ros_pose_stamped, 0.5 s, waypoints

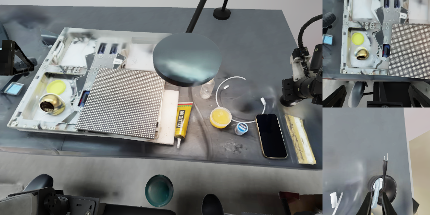R 417 -390 92, 58 -28 -76, -1 -94 34, 17. L 271 362 303, 45 2 -89, 3 -100 -1, 93. Camera 49 9 566, 48 6 -87, 8 -100 -3
right_pose: {position: {x: 0.4173, y: -0.3904, z: 0.0916}, orientation: {x: 0.938, y: 0.048, z: 0.299, w: 0.167}}
right_gripper: {position: 0.0175}
left_pose: {position: {x: 0.2710, y: 0.3617, z: 0.3032}, orientation: {x: -0.973, y: -0.015, z: -0.232, w: 0.007}}
left_gripper: {position: 0.0932}

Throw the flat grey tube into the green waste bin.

right_pose: {position: {x: 0.4123, y: -0.3829, z: 0.1451}, orientation: {x: 0.939, y: 0.075, z: 0.297, w: 0.155}}
right_gripper: {position: 0.0000}
